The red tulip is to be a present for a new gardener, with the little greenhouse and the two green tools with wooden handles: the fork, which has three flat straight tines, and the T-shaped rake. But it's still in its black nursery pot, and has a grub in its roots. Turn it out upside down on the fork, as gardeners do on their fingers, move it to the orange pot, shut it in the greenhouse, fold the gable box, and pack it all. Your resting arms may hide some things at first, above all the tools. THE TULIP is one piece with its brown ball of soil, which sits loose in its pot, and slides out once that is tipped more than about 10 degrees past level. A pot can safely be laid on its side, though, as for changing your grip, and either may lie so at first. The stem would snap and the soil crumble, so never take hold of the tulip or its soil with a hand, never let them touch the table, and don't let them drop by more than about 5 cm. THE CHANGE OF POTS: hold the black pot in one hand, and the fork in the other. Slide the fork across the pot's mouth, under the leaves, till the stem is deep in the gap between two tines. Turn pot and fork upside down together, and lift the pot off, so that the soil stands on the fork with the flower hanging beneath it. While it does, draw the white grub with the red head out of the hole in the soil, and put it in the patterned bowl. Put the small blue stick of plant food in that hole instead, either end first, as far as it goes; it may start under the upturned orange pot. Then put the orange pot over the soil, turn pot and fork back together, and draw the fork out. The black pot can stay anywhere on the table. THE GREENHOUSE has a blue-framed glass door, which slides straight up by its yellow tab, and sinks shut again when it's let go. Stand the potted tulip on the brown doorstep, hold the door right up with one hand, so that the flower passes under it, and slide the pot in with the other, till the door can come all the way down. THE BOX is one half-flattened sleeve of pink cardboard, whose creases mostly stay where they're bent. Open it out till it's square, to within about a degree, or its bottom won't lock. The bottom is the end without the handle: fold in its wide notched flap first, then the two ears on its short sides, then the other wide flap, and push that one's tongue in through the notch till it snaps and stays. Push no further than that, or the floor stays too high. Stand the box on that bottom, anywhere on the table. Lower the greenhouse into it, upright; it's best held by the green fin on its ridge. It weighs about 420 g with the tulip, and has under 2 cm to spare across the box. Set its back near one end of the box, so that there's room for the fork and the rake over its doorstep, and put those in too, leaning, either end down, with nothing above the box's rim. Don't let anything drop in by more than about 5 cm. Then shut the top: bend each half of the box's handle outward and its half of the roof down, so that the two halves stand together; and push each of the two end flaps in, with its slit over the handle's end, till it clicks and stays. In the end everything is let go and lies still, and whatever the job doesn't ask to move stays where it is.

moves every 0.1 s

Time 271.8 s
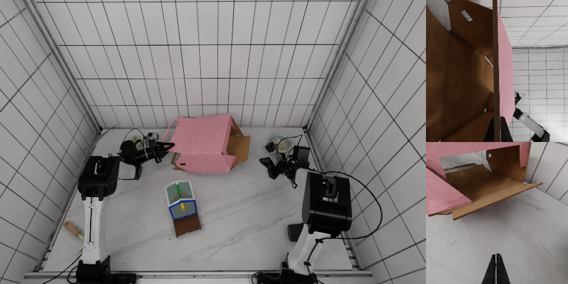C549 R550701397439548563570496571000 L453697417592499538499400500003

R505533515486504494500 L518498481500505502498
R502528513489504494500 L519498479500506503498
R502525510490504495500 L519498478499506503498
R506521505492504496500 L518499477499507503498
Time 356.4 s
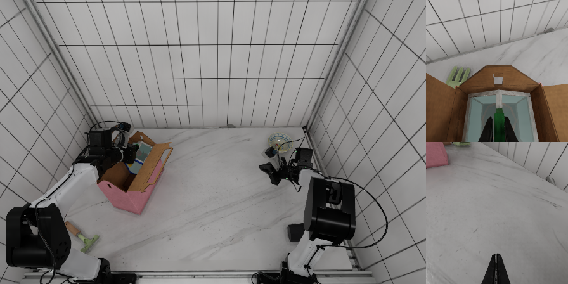C549 R548700387433550554562498579000 L419676397524559577596500470010

L500535500495499499490
L499535499494499500490
L498537495492498501490
L497538492490498501490
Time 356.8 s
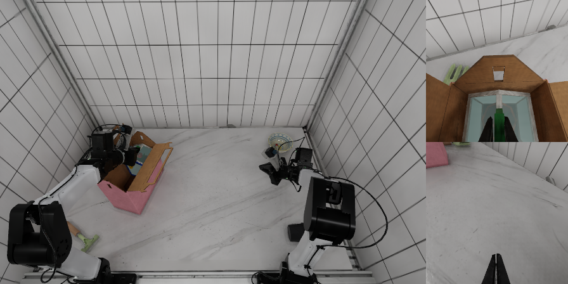C549 R548700387433550554562498579000 L419680397524559577596500470010

L496537490489497501490
L496535490489497501490
L496536490488497501490
L496535490489497501490
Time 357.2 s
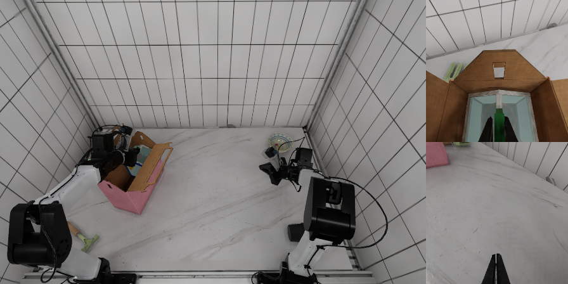C549 R548700387433550554562498579000 L419681397523560577596500471010

L496535490489497501490
L497534490489497501490
L497534490489498501490
L497533490489498500490
L497533490489498500490
L497533490489498500490
L498533490489498500490
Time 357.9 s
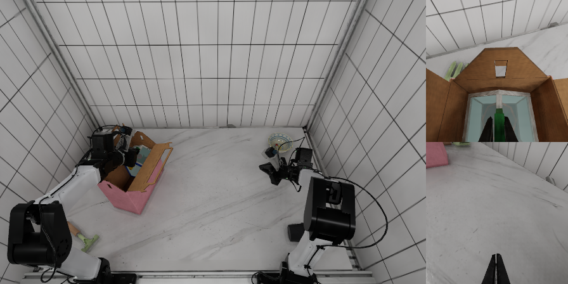C549 R548700387433550554562498579000 L418681397523560577596500471010

L498533490489498500490
L499531490489498500490
L500523491491499500490
L501516492493500500490
L501516492493500500490
L501517492493500500490
L501517492493500500490
L501517492493500500490
L501517492493500500490
L501517492493500500490
L501517492493500500490
L501516492493500500490
L501516492493500500490
L501516492493500500490
L501516492493500500490
L501516492493500500490
L501516492494500500490
L500515493494499500490
L500515493494499500490
L499515493494499500490
L499515493494499500490
L499515493494499500490
L499515493494499500490
L499515493494499500520
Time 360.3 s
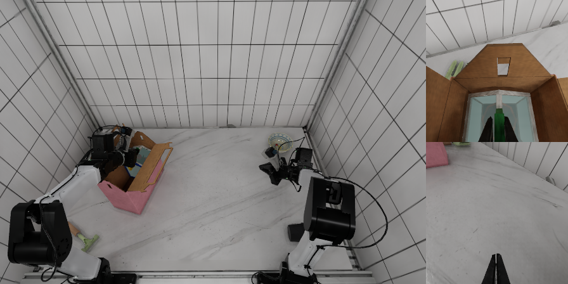C549 R548700387433550554562498579000 L418682397522561576596501472011

L499515493494499500520
L499514493494500500516
L499506499
L500505499
L500505499
L500500500
L500495500500500500500
L501483502501500500500
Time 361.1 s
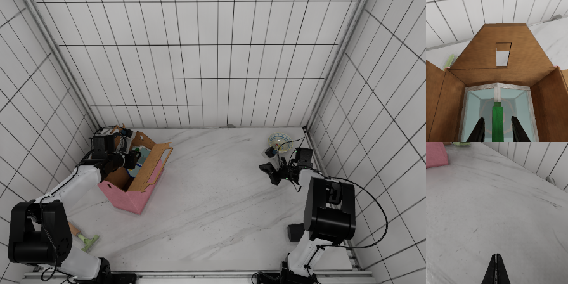C549 R548700387433550554562498579000 L418684396522564574596499472029

L501471503503500500500
L503456500504501500500
L506442499507501500500
L511428491509500501500
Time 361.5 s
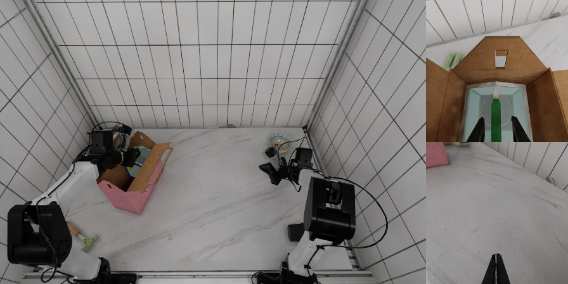C549 R548700387433550554562498579000 L419679394522567571596498472029

L517419483509500501500
L516414482505499503509
L512415485501497505509
L498424488497493507511
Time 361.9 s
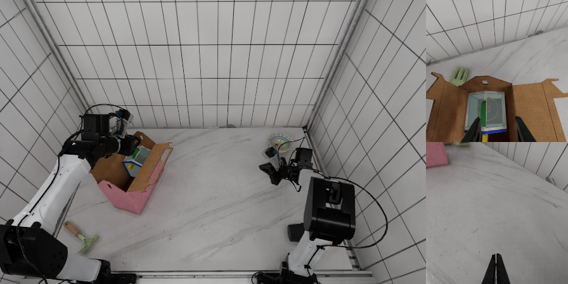C549 R548700387433550554562498579000 L425653390522564574596501470038

L487440487493490508507
L469470485491486506506
L459488482491484504500
L456496482494484502500
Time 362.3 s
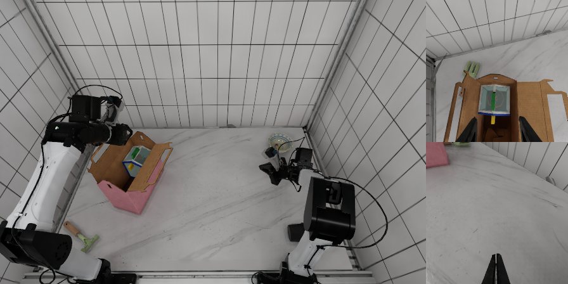C549 R548700387433550554562498579000 L419643386511571569598503481045

L453489484499483501500
L454481486504484500500
L454476484507483499500
L466475487508487500500
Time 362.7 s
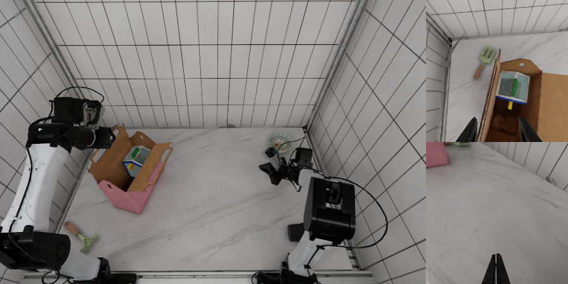C549 R548700387433550554562498579000 L404644382500575566600502498045

L468479485508487500500
L466484484507487500500
L458487481506484499500
L468484486507488500500
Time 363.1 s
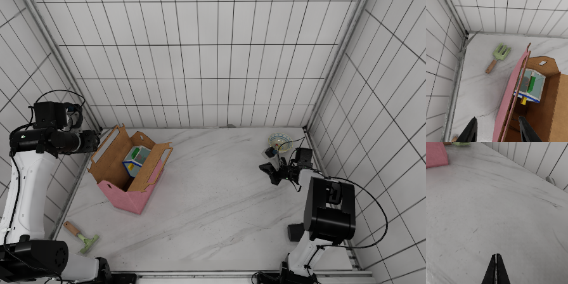C549 R548700387433550554562498579000 L393643376492575566599500512045

L471483484507488500500
L470484481507487500500
L463486477506484500500
L462486473507482500500
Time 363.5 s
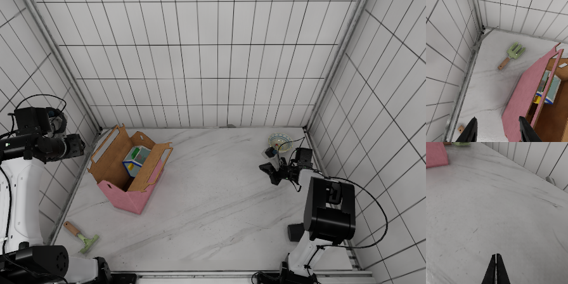C549 R548700387433550554562498579000 L382643370483574565596498527045

L465486471507482500500
L468487471507483500500
L468486470507483501500
L469487469507482501500
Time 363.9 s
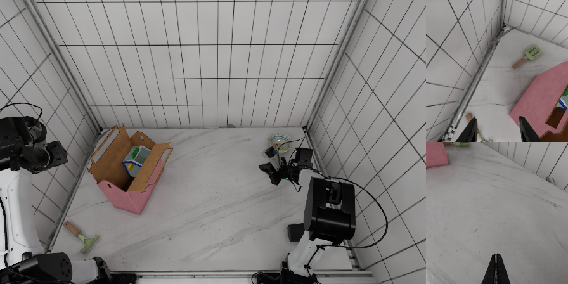C549 R548700387433550554562498579000 L372643360473574561589496545045

L472489471507484501500
L473495471505483500500
L473502471504483500500
L480501480504487500500
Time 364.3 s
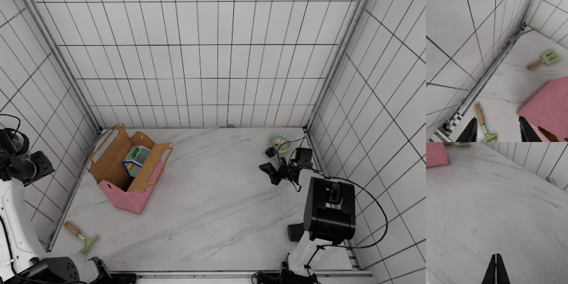C549 R548700387433550554562498579000 L363646350465576555579493561045

L484511488502490500500
L486517496501492500500
L485522498500493499500
L484523500501493500500
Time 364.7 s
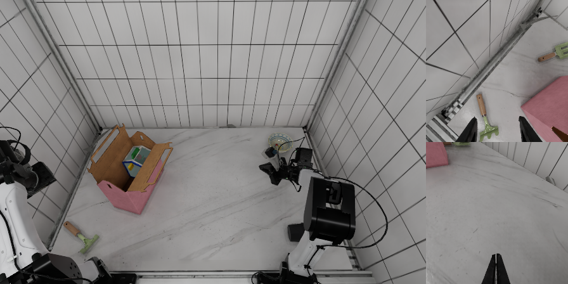C549 R548700387433550554562498579000 L361656346467582547574492567045

L483523503501493501500
L484528504500494501500
L484519505501495502500
L484519504501494503500
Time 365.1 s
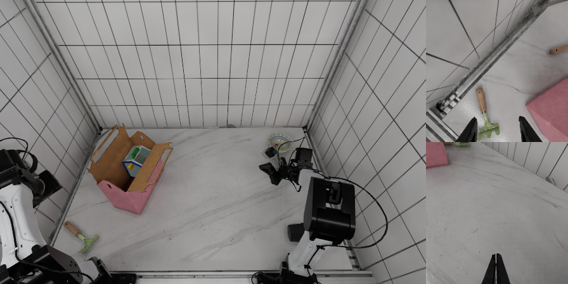C549 R548700387433550554562498579000 L360669345470587540570492571045

L485522502500494503500
L486529500499494502500
L486522501500495502500
L486522500500494503500
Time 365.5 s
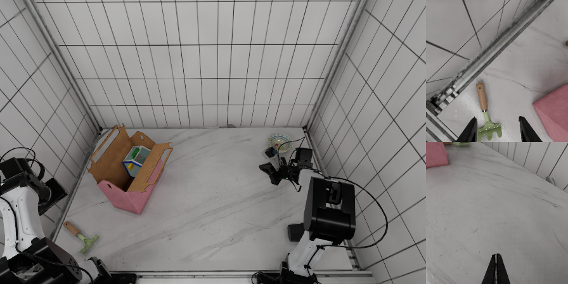C549 R548700387433550554562498579000 L360680342473591533567493574045

L487523499500494503500
L489530495498494502500
L489522497499495502500
L489522496499494503500
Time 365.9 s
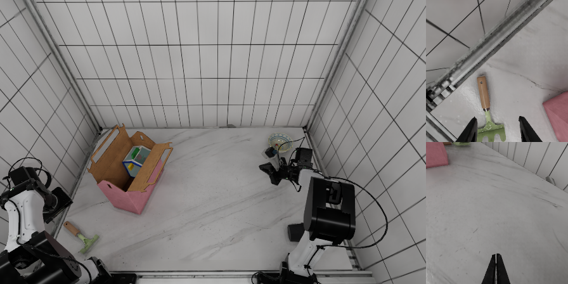C549 R548700387433550554562498579000 L361692339477594526564494577045

L491523494499494503500
L493530490497494502500
L492523493498495502500
L492521494498495503500
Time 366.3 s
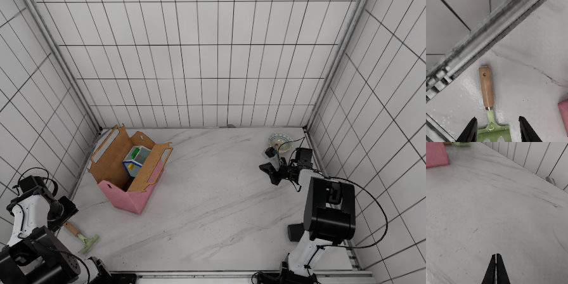C549 R548700387433550554562498579000 L363702334480596519560497580045

L492518494499495503500
L494519492499495503500
L494517493499496503500
L491510497500497504500
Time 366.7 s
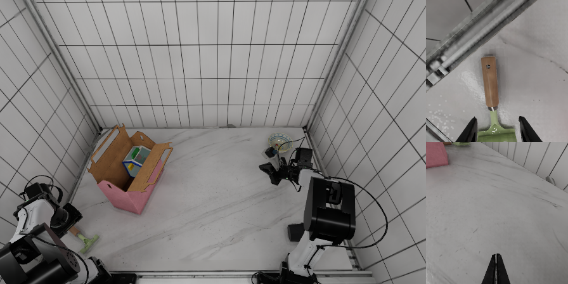C549 R548700387433550554562498579000 L365710330483598514558499582045

L490507499501497505500
L490505500501497505500
L491505499501497505500
L491504499501497504500
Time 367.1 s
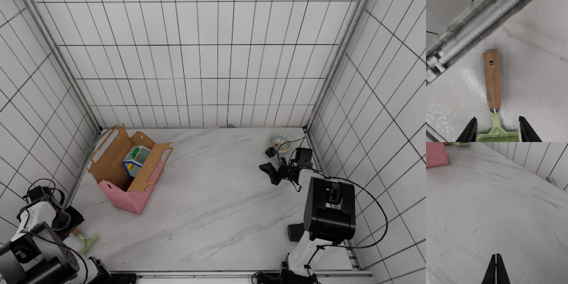C549 R548700387433550554562498579000 L366713329484598512557499582045

L491503500501498504500
L489498503502499506500
L487493507504499507500
L487492507504499507500
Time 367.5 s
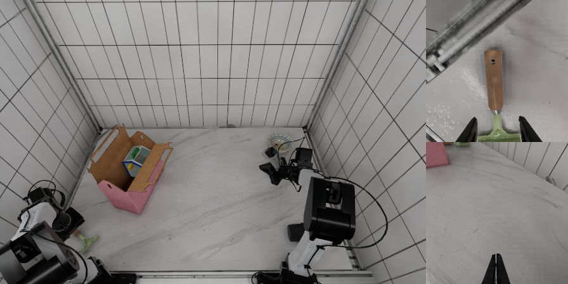C549 R548700387433550554562498579000 L366714328484598512556500583045

L488492507503499506500
L488492506503499506500
L489492506503499506500
L489492506503500506500
L489492506503500506500
L489492506503500506500
L489492506503500506500
L489492506503500506500
L489493505503500506500
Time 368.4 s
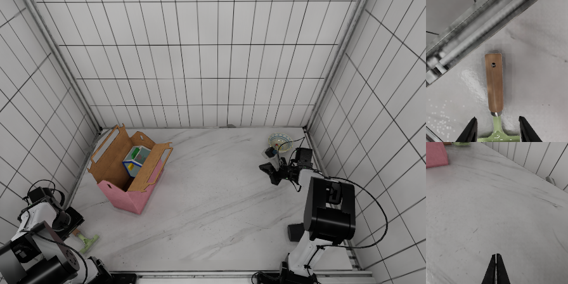C549 R548700387433550554562498579000 L365714329482598512556500583045

L491493505503500505500
L493494503502500503500
L495496502
L496496502
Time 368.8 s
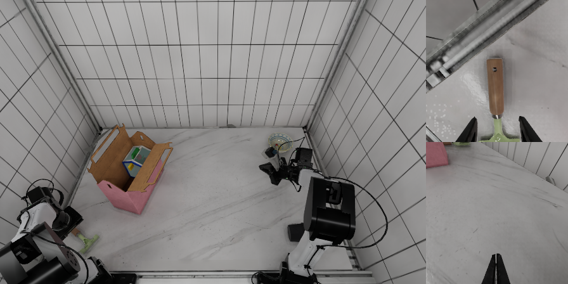C549 R548700387433550554562498579000 L363713329480597514555500583045

L497496502
L497497502
L496496502
L496496502
L497496502
L497496502
L497496502
L497496502
L497496502
L496502501500500502500
L495508499499499501500
L494517500499498501500
L494523499
L497525498
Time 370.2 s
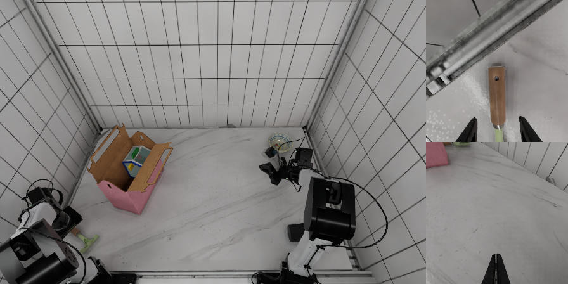C549 R548700387433550554562498579000 L361716330478596514555501584045

L499523497499499500500
L500520498
L501519498
L501519497
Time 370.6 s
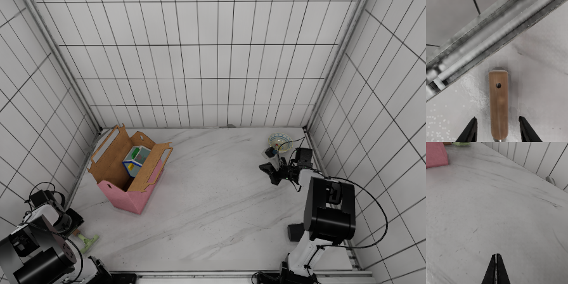C549 R548700387433550554562498579000 L360720331476596515554501584045

L501516497
L502516497
L503516496
L504515495498499498500
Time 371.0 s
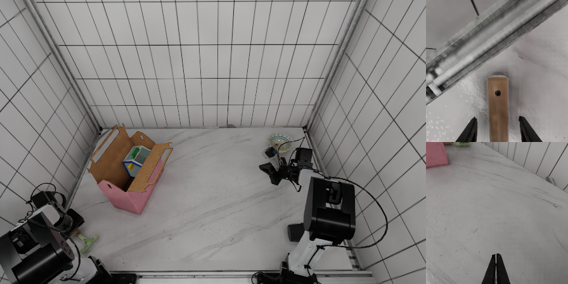C549 R548700387433550554562498579000 L360722331476596515554500584045

L505513495498499497500
L505510496499499497500
L505509496499499497500
L505509496499499497500
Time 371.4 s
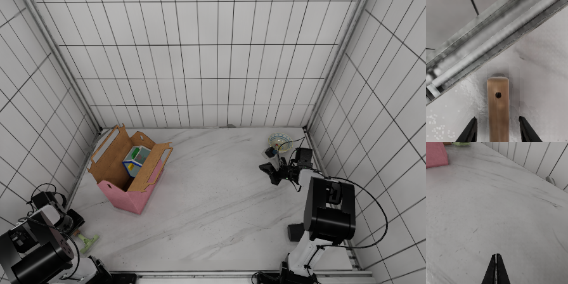C549 R548700387433550554562498579000 L359722331476596515554500584045

L506509496499500497500
L506509495498500497500
L506509495498500497500
L506509495498500497500
L506509495498500497500
L506509495498500497500
L506509495498500497500
L506508495499500497500
L505506497
L503503499
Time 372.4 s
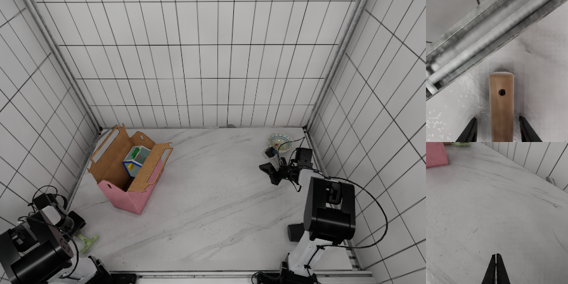C549 R548700387433550554562498579000 L360724330477596513554501584045

L501501501
L502501501
L502501501
L502501501
L502501501
L502501501
L502501501
L502501501
hold
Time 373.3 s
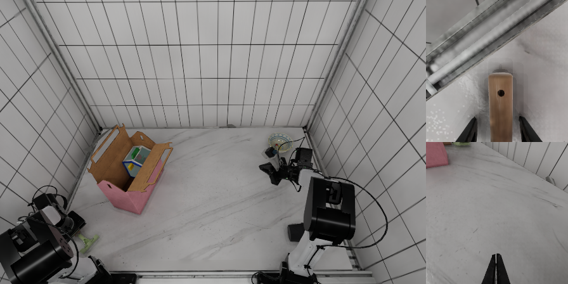C549 R548700387433550554562498579000 L360724330477596514554500584045

hold
L501501500500500500460
L500500500500500500460
L500500500499500500474
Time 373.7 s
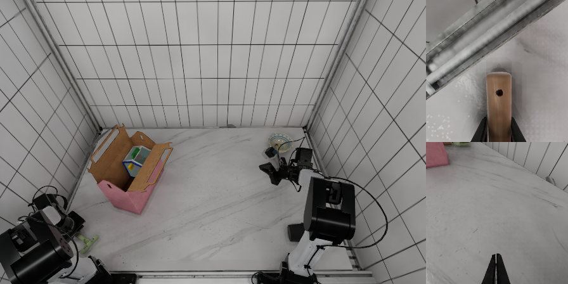C549 R548700387433550554562498579000 L361724330478596514554500584022

L500500500499500500478
L500500500499500500478
L500500500500500500478
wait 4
L500495500
L500489500
L499475502
L498461504501501501490
L491445515504503504490
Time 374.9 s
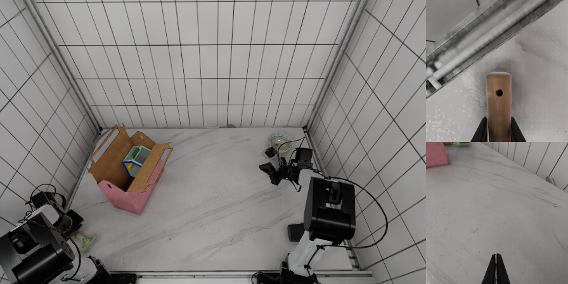C549 R548700387433550554562498579000 L360719331478596514554500584022

L488436523506505506490
L488433528507508507490
L490431530508510508490
L494429529509511508490
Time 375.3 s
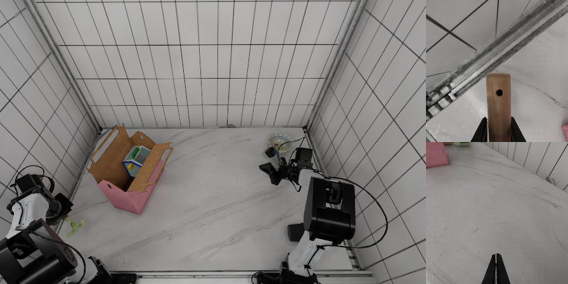C549 R548700387433550554562498579000 L355700340471593524559498580022

L496425528509512509490
L500422525510512510490
L503420522510513510490
L507419517511512511490
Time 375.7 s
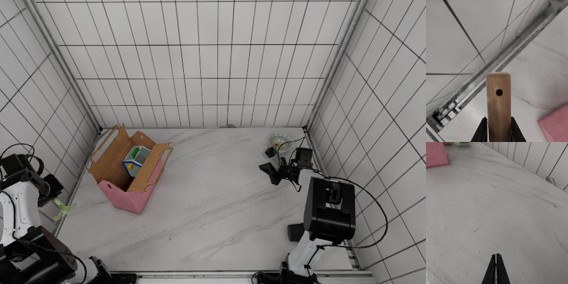C549 R548700387433550554562498579000 L353678349466587537568496573022

L510418514511512511490
L515418510511513511490
L518417506511513512490
L522418501511513512490
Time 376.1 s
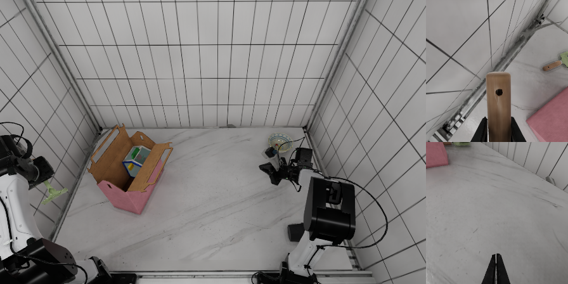C549 R548700387433550554562498579000 L356655354462578550577496564022

L524418497511512512490
L528421492511513512490
L530424490511513512490
L535440494508516512490
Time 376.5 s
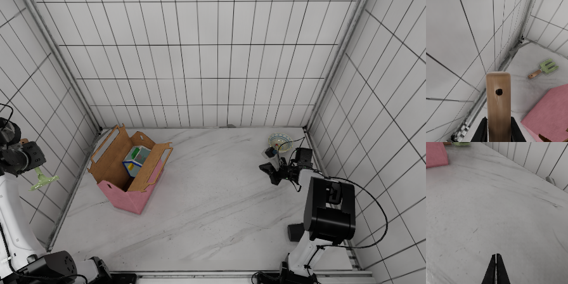C549 R548700387433550554562498579000 L362632354460567563584499554022

L537453499506518511490
L539471508502522511490
L539482514500523511490
L540487518499525511490
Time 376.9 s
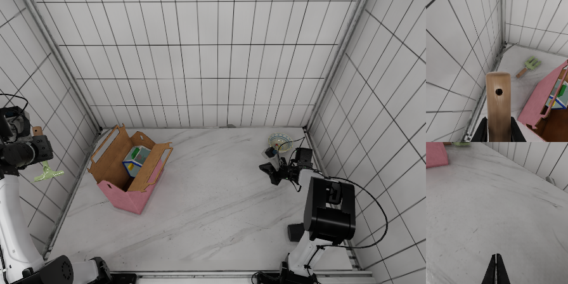C549 R548700387433550554562498579000 L375625357470564571594507534022

L539488520499525511490
L538487519500524512490
L540486518502525512490
L542486515503525512490
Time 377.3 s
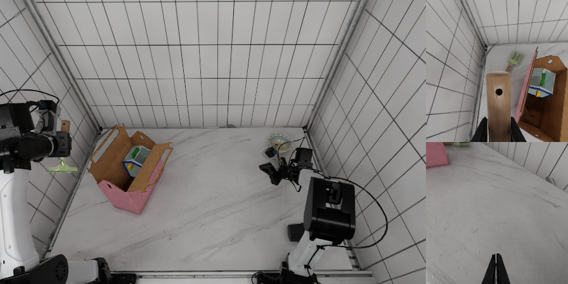C549 R548700387433550554562498579000 L388626364484565574598517507022

L542484514504524512490
L543483513504524512490
L543483512505524512490
L542484509505524512490
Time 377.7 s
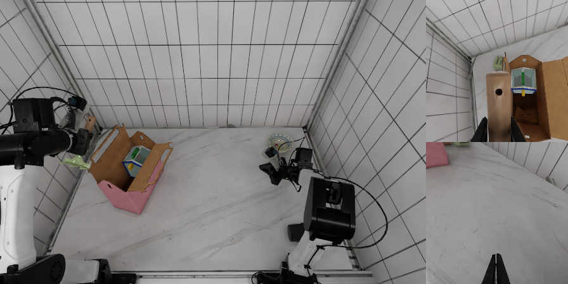C549 R548700387433550554562498579000 L403626368499565576595526480022

L543485507506524512490
L528485505506516509490
L526485503507515508490
L524484502507513508490
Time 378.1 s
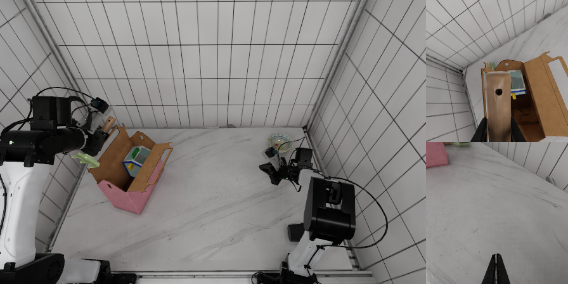C549 R548700387433550554562498579000 L414626369509565575586533461022

L527483503507514507490
L520483503507510505490
L514484502507508504490
L512484500507507504490
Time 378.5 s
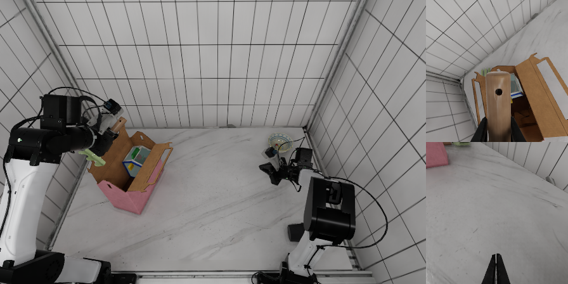C549 R548700387433550554562498579000 L421626370514565574579538452022

L514484500507507503490
L513484501507506503490
L510484502507505502490
L509483502507505502490
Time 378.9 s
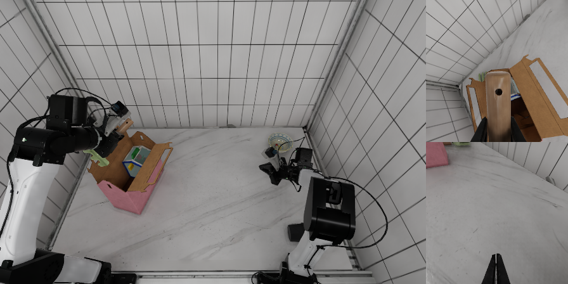C549 R548700387433550554562498579000 L426626369518566573574540446022

L509483502507505501490
L510482501507505501490
L508483501507504501490
L506483501507503500490
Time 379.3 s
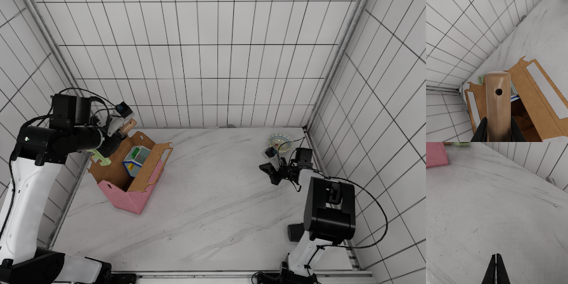C549 R548700387433550554562498579000 L428626369520565573571542443022

L502484502506501500490
L502484502506500499490
L501484502506500499490
L501484501506500499490
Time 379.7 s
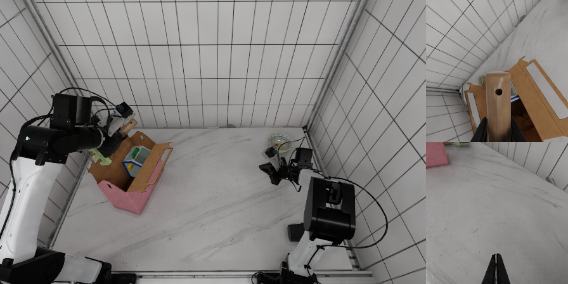C549 R548700387433550554562498579000 L428626369520565573570542443022

L501484501506500499490
L501484501506500499490
L501484501506500499490
L501484501506500499490
L501485501506500499490
L500489501505500500490
